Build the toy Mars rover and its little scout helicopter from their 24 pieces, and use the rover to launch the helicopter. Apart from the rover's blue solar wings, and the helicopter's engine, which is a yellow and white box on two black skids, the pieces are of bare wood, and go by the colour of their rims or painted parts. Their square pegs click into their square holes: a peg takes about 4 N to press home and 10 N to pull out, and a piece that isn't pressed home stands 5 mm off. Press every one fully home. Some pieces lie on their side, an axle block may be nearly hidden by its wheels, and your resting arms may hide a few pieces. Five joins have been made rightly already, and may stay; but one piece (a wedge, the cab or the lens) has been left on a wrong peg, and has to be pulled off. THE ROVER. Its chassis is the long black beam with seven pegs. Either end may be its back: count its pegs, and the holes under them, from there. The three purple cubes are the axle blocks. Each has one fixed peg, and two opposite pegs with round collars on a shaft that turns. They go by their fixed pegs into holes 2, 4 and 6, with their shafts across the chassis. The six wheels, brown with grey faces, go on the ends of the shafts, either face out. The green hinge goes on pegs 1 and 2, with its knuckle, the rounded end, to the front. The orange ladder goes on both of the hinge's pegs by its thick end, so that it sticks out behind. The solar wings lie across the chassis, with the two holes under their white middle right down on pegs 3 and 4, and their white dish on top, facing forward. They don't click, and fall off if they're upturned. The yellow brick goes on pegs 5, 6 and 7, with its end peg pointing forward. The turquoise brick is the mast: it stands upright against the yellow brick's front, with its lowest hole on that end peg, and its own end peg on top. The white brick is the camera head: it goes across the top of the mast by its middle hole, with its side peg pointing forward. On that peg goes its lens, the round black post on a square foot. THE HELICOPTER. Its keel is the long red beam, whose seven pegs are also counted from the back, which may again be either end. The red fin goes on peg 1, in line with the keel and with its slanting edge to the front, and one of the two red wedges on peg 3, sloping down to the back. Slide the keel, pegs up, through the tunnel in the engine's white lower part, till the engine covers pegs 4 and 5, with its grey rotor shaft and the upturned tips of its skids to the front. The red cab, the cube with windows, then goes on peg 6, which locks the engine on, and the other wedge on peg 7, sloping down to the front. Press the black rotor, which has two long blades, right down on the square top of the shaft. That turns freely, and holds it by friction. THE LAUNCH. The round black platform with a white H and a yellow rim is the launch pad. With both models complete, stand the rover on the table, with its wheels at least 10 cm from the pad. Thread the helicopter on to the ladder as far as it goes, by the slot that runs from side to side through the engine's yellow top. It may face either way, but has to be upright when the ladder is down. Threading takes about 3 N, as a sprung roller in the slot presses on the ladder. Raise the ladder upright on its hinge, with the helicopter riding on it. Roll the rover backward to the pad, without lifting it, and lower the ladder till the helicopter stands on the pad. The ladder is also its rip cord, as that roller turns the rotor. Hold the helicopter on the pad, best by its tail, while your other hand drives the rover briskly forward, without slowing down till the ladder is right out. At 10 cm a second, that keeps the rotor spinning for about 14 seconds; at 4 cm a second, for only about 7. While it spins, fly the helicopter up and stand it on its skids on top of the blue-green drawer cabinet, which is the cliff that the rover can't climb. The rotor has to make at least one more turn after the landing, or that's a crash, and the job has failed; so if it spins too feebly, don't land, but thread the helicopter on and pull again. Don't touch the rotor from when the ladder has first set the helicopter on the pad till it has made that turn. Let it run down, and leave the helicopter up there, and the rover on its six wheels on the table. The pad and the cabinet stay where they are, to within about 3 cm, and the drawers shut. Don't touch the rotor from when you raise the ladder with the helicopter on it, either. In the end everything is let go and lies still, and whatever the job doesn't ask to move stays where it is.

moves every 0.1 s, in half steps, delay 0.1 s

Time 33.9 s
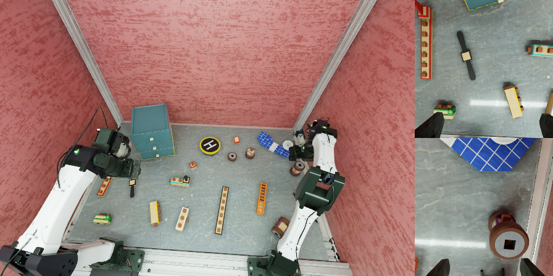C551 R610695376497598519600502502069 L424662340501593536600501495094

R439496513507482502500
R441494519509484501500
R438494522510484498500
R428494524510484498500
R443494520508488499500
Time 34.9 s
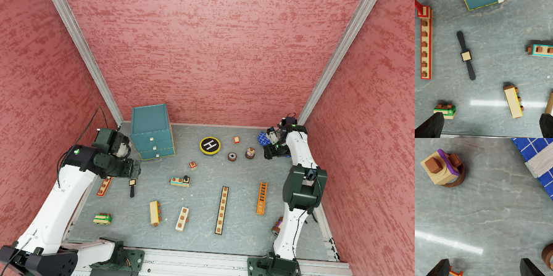C551 R579698383491597521597504526069 L424662340501593536600501495094

R438500524509492501500
R428506526509490501500
R446508521506492500500
R441514521504490500500
R440520523504490500500
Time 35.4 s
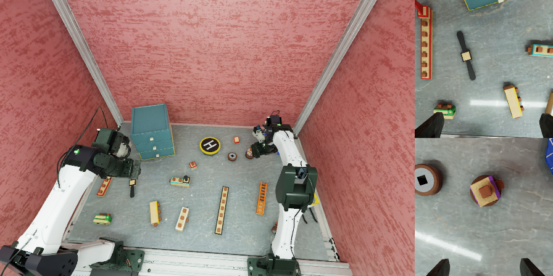C551 R565697386488596524594503534069 L424662340501593536600501495094

R429526528504488500500
R449526524504492500500
R443534529504490500500
R446534532504490500500
R442536533504488500500
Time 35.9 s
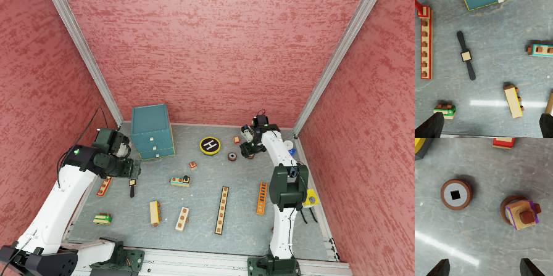C551 R553699389486596526591503541069 L424662340501593536600501495094

R448534533504488500500
R453530529506486500500
R465528526507486502500
R473526525507486502500
R479528523506486500500
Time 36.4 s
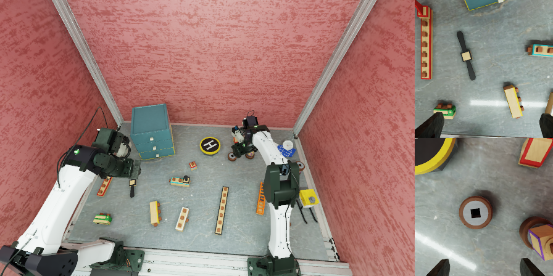C551 R544702392483595527588502548069 L424662340501593536600501495094

R480530521504486500500
R481530518504488500500
R481528516504488500500
R481528516504488499500
R484530513502488499500
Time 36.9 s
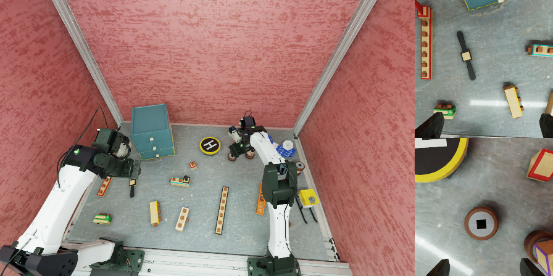C551 R541703394481594529585501552069 L424662340501593536600501495094

R489532511500490500500
R495528510500492500500
R497524510
R497522510
R499522509
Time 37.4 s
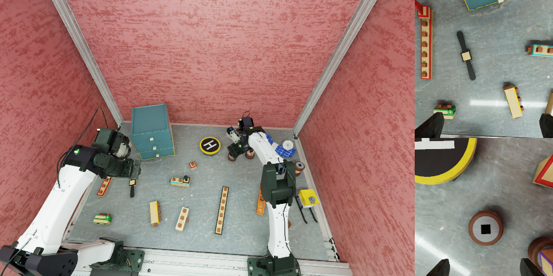C551 R539705394480594528583501555069 L424662340501593536600501495094

R501520508
R500510506
R500500506
R500494504
R501494504
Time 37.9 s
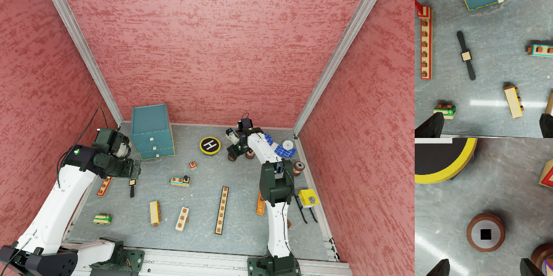C551 R539708395480594527582501557069 L424662340501593536600501495094

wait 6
R499518503
R496536506
R496536506
R497546503
R497550499
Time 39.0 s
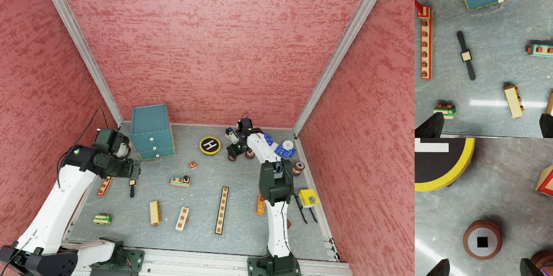C551 R538710397479593530582500557069 L424662340501593536600501495094

R497552497
R498546494495500498500
R498542494
R495536493
R495536493
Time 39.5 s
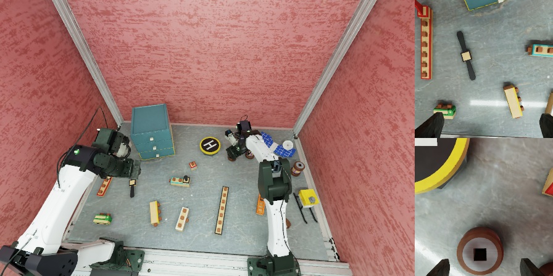C551 R538714398479593530582500557069 L424662340501593536600501495094

R495540493
R496542491493500498500
R498544490493502498500
R498536490493502498500
R498528490
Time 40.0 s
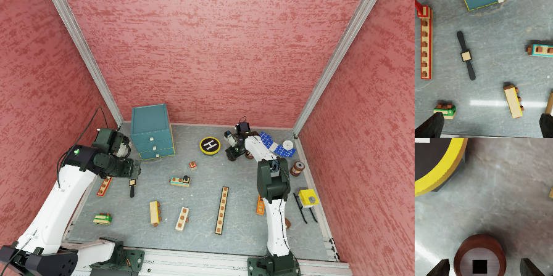C551 R537718399479593529582500557069 L424662340501593536600501495094

R498522488
R498520488
R499520487
R499520487
R500518489
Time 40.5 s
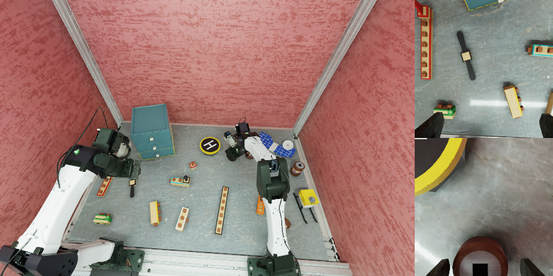C551 R537719399479593529582500558069 L424662340501593536600501495094

R502512493
R501508497
R503504497
hold
R502502499499500498460
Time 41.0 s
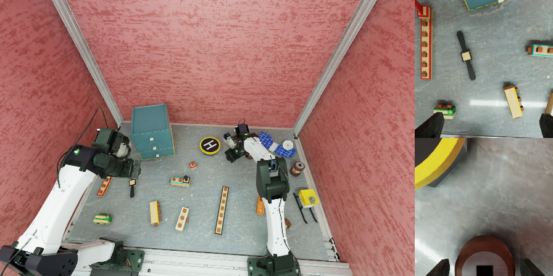C551 R537721398479594527582501557069 L424662340501593536600501495094

R503498501502500499460
R501498502502500499460
R501498502502500499460
R500498500502500499460
hold
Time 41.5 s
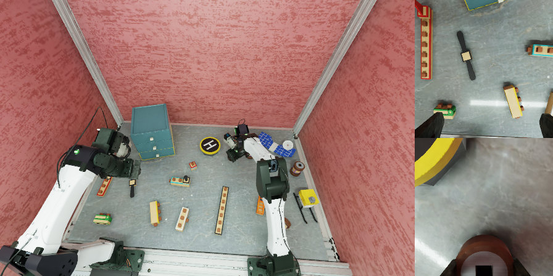C551 R537721398480594527582501557050 L424662340501593536600501495094

hold
hold
hold
hold
hold
R500476500
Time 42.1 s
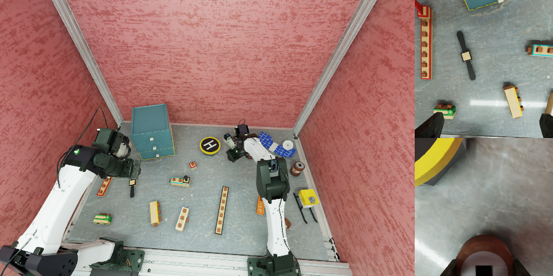C551 R537721398480594528582501557050 L424662340501593536600501495094

R500454500
R511414500500496500490
R523374499500494500490
R553356503503490501490
R580362495501488502490
R603400484496488501490
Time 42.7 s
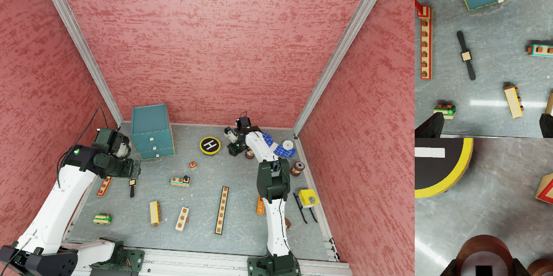C551 R539708400480594529581499559050 L424662340501593536600501495094

R605432478494486502490
R584460474494484502490
R547472477495484504490
R530484484498482505490
R525490492500484506490
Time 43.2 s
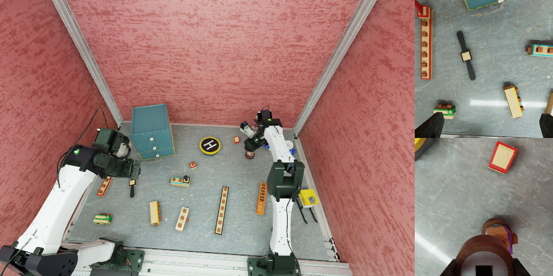C551 R558699398481595526579499561050 L424662340501593536600501495094

R526496496502486506490
R531500497500488506490
R529504497500490506490
R522506496498492507490
R516510496498492507490
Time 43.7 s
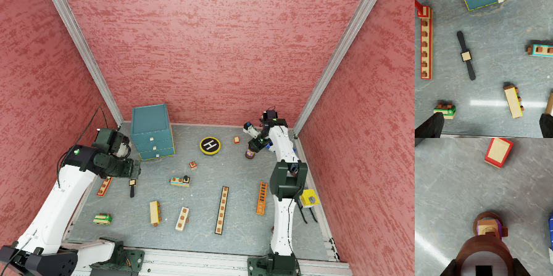C551 R563699398480594526575498566050 L424662340501593536600501495094

R514512497498492507490
R516514496498492505490
R516512496498494505490
R512510498498494507490
R507508497497496508490
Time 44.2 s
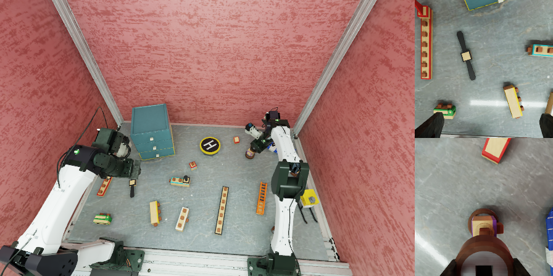C551 R565700398479594526573497568050 L424662340501593536600501495094

R505506496497496508490
R503504497497498508490
R503498497498498507490
R503496497498498507490
R503496497
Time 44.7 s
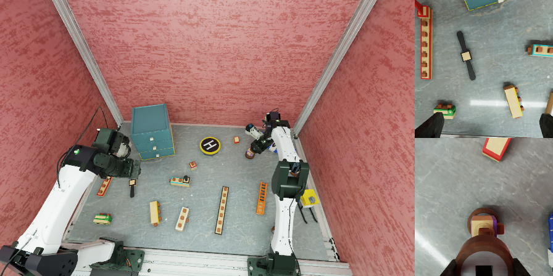C551 R566702398478594525573499569050 L424662340501593536600501495094

R502496499
R500496500
R497496499
R497498499
hold
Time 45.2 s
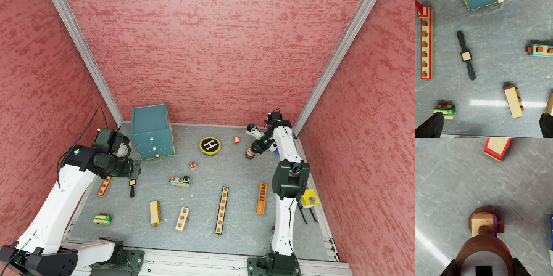C551 R566702398475594524572501569050 L424662340501593536600501495094

hold
R494500507
R489502511
R484504515
R484508513
R481510512
R479510512
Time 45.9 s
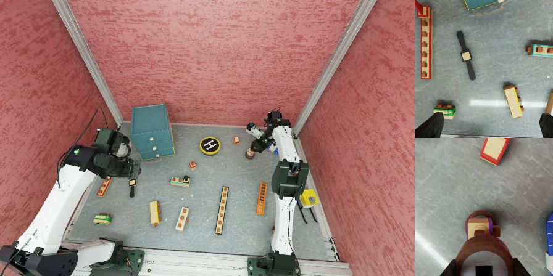C551 R566701400475594525572500569050 L424662340501593536600501495094

R478508511
R483506507
R490506502
R494506500
R494504502
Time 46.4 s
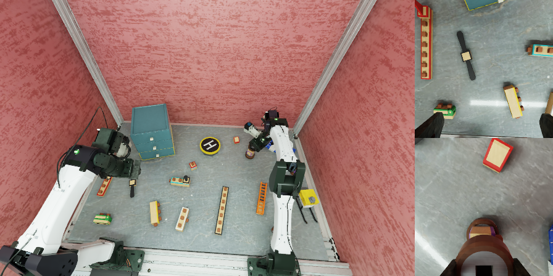C551 R564702401475593525572501570050 L424662340501593536600501495094

R494506502
R494504502
R496506500
R498504501
hold
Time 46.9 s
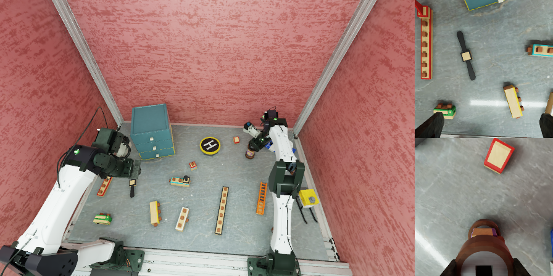C551 R563702401475594525572501569050 L424662340501593536600501495094

R504504500
hold
hold
hold
hold
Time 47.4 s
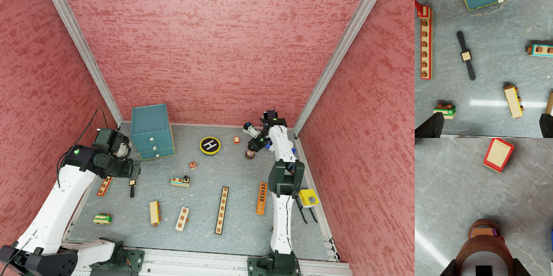C551 R563703401476594524573501569051 L424662340501593536600501495094

R498502501
R497502503
R496504501
R496506501
R496506501
R497506499
R497506499
R497506497
R497504499
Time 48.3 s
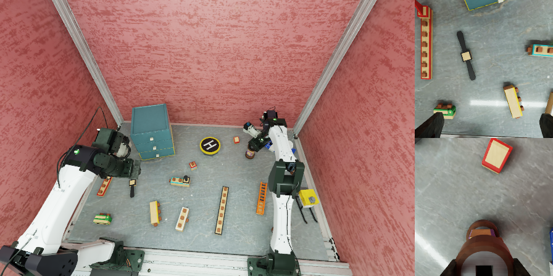C551 R563703402476594525573500569051 L424662340501593536600501495094

R497502499
hold
R500502500
R504506499
R504506499
hold
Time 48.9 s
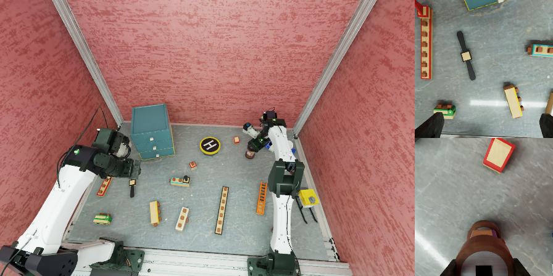C551 R563704401476594524573501569051 L424662340501593536600501495094

R503494503
R503492501
R503492501
R503492501
R500492500
R500492500
R500492500
R500492500
R500492500
R500492500
R500494500
R500494500
R500494500
R500494500
R500496500
R500498500
R497500499
R496500500
R496496501
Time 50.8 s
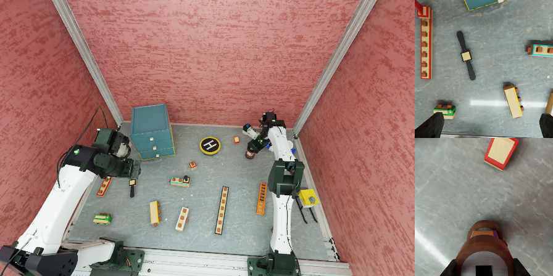C551 R563706401476594524573502569051 L424662340501593536600501495094

R498496501
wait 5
R502520493495502498490
R502542484488502496490
R507564474479502495490
R508580465472502494490
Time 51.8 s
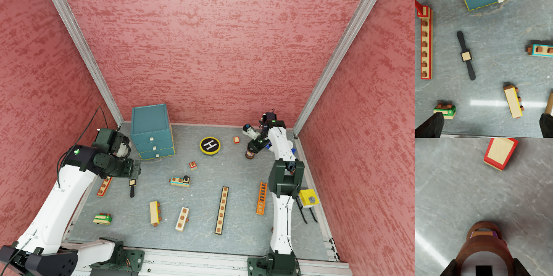C551 R563706401476594524573501569051 L424662340501593536600501495094

R509586462469502493490
R509584462470502494490
R508582465472502494490
R504548481484502498490
R501514497496500500490
R501516497
R502518493493502498490
R502518493493502498490
R502520493493502498490
R502520493493502498490
R502520493493502498490
R502518493493500498490
R502518493493500498490
R502518493495500498490
R502518495
R502518495
R502518493
R502516493
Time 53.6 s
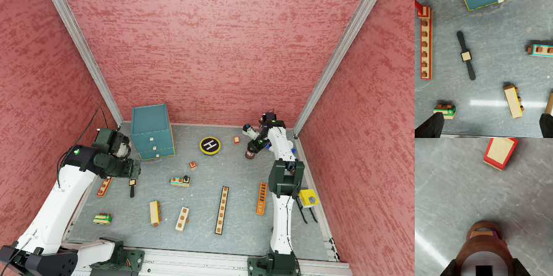C551 R563706401476594524573501569051 L424662340501593536600501495094

R502516495
R502514495
R500512496
R500512496
R501510497
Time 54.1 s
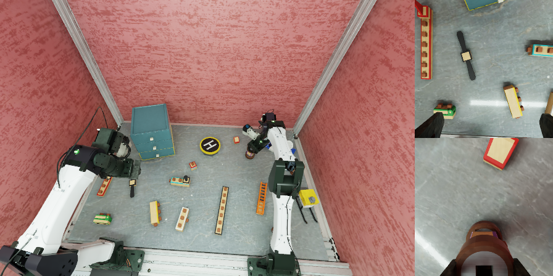C551 R563707401477594524573501569051 L424662340501593536600501495094

R501508497
R501506497
R501506497
R500504500
R499504498
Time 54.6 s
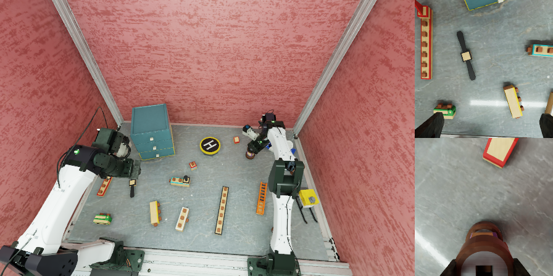C551 R563707401477594524573500568051 L424662340501593536600501495094

R499504498
R499504498
R499504498
R499504498
R499504498
R499504498
R499504498
R499504498
R500502500498500501515
R498498501500500500515
R498498501500500500513
R497482510507500502500
R496464517513500501500
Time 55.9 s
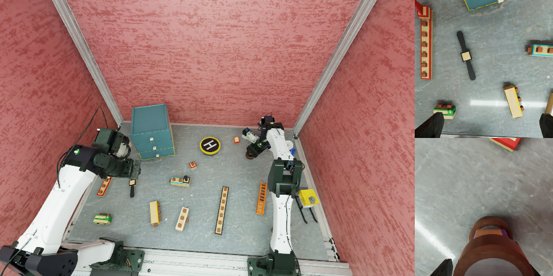C551 R563712398478596517573505568064 L424662340501593536600501495094

R495460519516498502500
R495460519514498503500
R494462517514500503500
R495462515511500502500
R494464513511500502500
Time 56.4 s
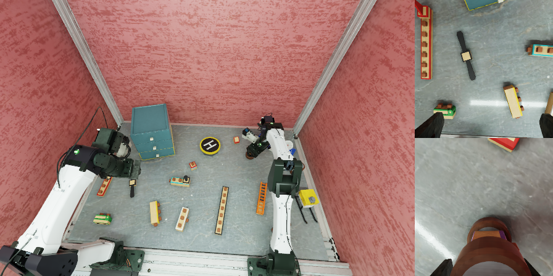C551 R564712399478596519573503568064 L424662340501593536600501495094

R495468508510500503500
R497478508507500502500
R497494503
R497508499
R499512498
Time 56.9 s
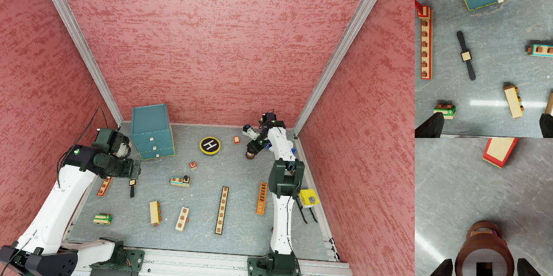C551 R563706401477594524573500568064 L424662340501593536600501495094

R499510498
R501510497
R501510497
R501510497
R501510497
R501510497
R501510497
R504494494 L484506525502492499460
R508480493 L466512550506484500460
R512470491 L459514561506480500476
R512458493 L455518573506482500495
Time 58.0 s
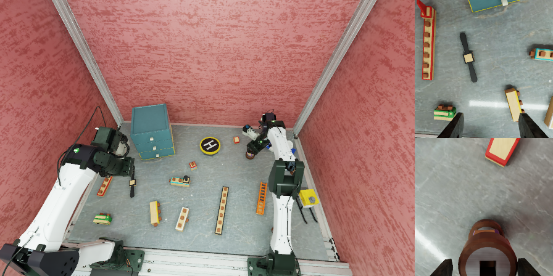C551 R563704400477595523573501568064 L420663344499593537600500501053

R510460492 L457520577507486502500
R510462487 L453516583509490501500
R511478489 L452512587511492502500
R511494489 L451508590511494502500
R512510491494500500500 L454506591513494501500
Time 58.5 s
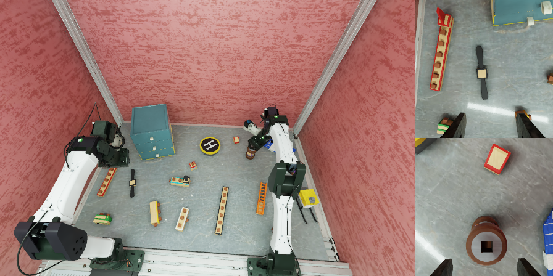C551 R563696400477594525573499568064 L412669356495593536599502511051

R512512493 L453508589513496499500
R512510498 L453510589511496500500
R513510499 L452510587511496500500
R511510500 L453512589511496502500
R506504500 L452516587511496502500
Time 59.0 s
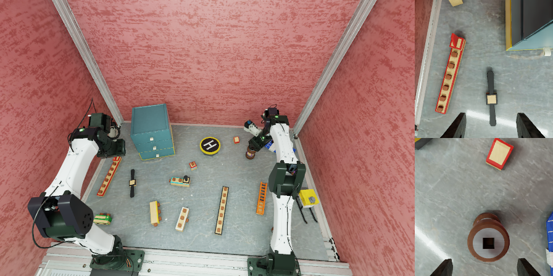C551 R564698399477595523573501568064 L401674372492592539598501517051

L452516585511494500500
R498496501 L450518586509494501500
R499496503 L450518586509494501500
R499496503 L451520583509494501500
R499496503 L450524582509494501500
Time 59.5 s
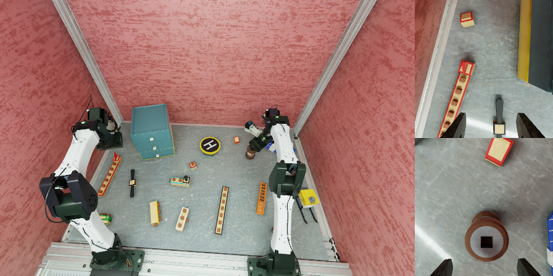C551 R564698399477595523573501568064 L393679386490591541597501522051

L449528580509494501500
L449528580509494501500
L449534580509494501500
L451536579509492501500
L451538577509492501500
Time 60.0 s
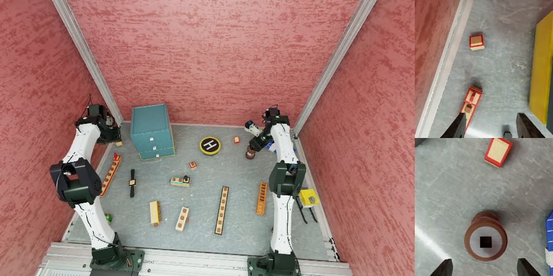C551 R564698399477595523573501568064 L384685400487590543596501527051

L451544573507490502500
L451548568507488502500
L456550562507488502500
L464538546506490500500
L471536535507490502500
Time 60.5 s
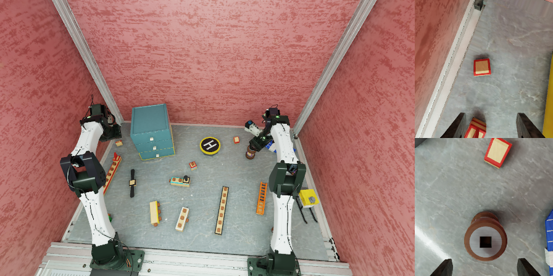C551 R564697399477595523573501568064 L377695412486589544595500531051

L474532527507490502500
L476532526508490503500
L476542522505490502500
L476548516501490502500
L478548511498490501500
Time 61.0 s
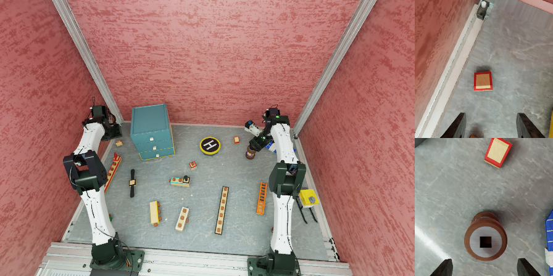C551 R564698399477595523573501568064 L375698416484587547594499535051

L480546510498490501500
L479542508499492503500
L480538510501492502500
L479536508501492502500
L482536505499494503500
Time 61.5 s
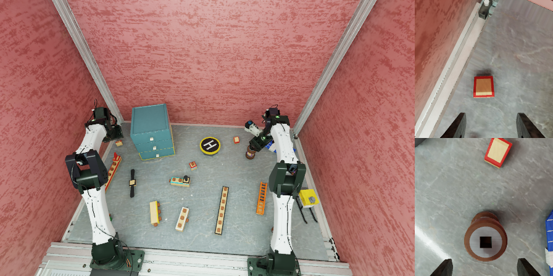C551 R564698399477595523573501568064 L374702418483586548593498537051

L484534502496494501500
L483532500496494501500
L485528499496494501500
L485524499
L487518501
